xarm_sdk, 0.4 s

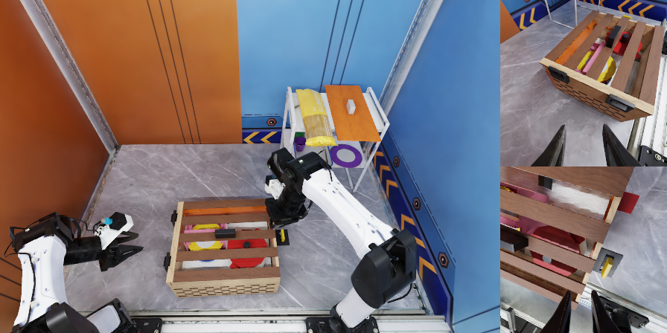R 235 -124 208, -5 25 -97, 30 -92 -25, 22. L 185 264 201, 41 -70 -58, -87 -50 0, 40. Camera -140 -52 891, 65 0 -76, -1 -100 -1
right.set_servo_cartesian([235.0, -123.7, 207.6, -165.4, -1.6, 17.5])
right.set_gripper_position(190)
left.set_servo_cartesian([184.8, 264.0, 200.6, -180.0, -54.6, -59.9])
left.set_gripper_position(350)

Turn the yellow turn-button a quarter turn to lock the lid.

right.set_servo_cartesian([237.6, -139.8, 192.0, -166.7, 4.9, 8.5])
right.set_gripper_position(187)
left.set_servo_cartesian([184.7, 264.0, 200.6, -180.0, -54.7, -59.9])
left.set_gripper_position(346)
